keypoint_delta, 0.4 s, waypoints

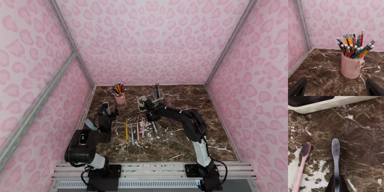R 55 861 465, -7 96 26, 96 0 27, 7. L -265 731 501, -12 6 99, 99 2 12, 92. Camera 889, -1 77 63, 100 1 0

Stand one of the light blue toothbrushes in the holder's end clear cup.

R539401478472455580457456579
